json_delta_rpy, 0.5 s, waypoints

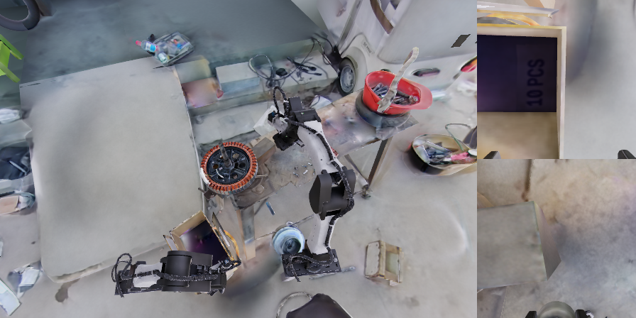R 434 -253 741, 29 16 -94, 49 -87 0, 25. L 5 69 395, 15 -26 -96, -86 -51 1, 74. Camera -96 -50 1529, 52 -3 -86, -9 -100 -2

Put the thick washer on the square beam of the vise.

{"right": {"position": {"x": 2.1, "y": 69.2, "z": 17.0}, "rotation": {"roll": 0.2, "pitch": 0.5, "yaw": 6.9}, "grip": 0.22}, "left": {"position": {"x": 0.0, "y": 0.0, "z": -0.1}, "rotation": {"roll": 0.1, "pitch": 0.0, "yaw": 0.0}, "grip": 0.78}}
